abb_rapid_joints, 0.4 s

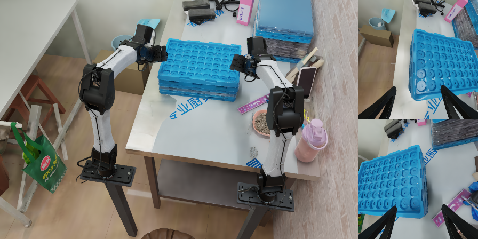R joints 15 105 90 -32 -1 22, 488 -177 188, 65 19 -73, -2 -96 -28, 87. L joints -11 103 88 -30 4 -20, 491 201 196, 68 -20 -71, 1 -96 28, 86. Camera -508 -74 1088, 60 11 -79, 17 -99 -1
T_ROB_R: MoveAbsJ [15.0,104.8,89.9,-32.1,-1.1,22.5], vmax, fine, tool0;
T_ROB_R: g_MoveTo 86.7;
T_ROB_L: MoveAbsJ [-11.1,102.8,87.9,-30.3,4.1,-20.1], vmax, fine, tool0;
T_ROB_L: g_MoveTo 86.2;

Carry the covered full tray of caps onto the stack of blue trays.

T_ROB_R: MoveAbsJ [14.8,102.1,88.8,-32.7,-1.9,21.6], vmax, fine, tool0;
T_ROB_R: g_MoveTo 86.6;
T_ROB_L: MoveAbsJ [-10.6,99.9,85.7,-31.2,5.4,-19.6], vmax, fine, tool0;
T_ROB_L: g_MoveTo 86.9;
